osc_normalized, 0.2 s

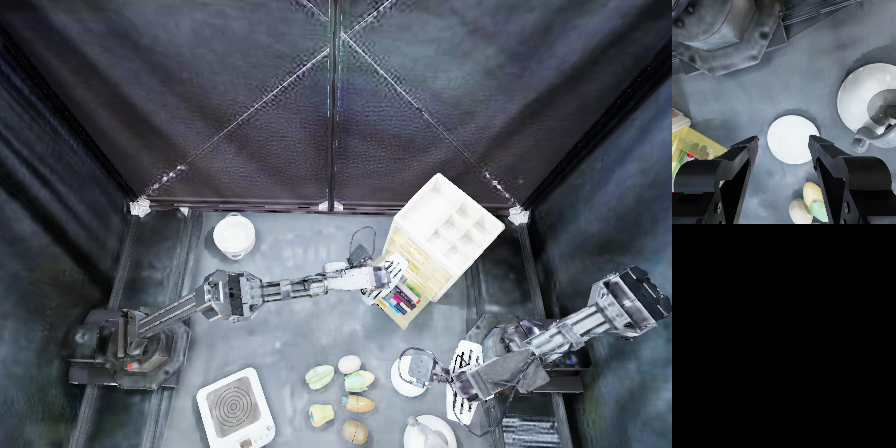R -82 -284 193, 11 -10 -99, -96 26 -13, 42. L 178 -190 59, 25 -45 -86, -61 62 -50, 24. Camera -171 4 1134, 44 -2 -90, 2 -100 3

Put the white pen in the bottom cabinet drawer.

[0.000, 0.000, 0.000, 0.000, 0.000, 0.000, -0.35, -0.008, 0.007, 0.017, 0.000, 0.000, 0.000, 0.22]
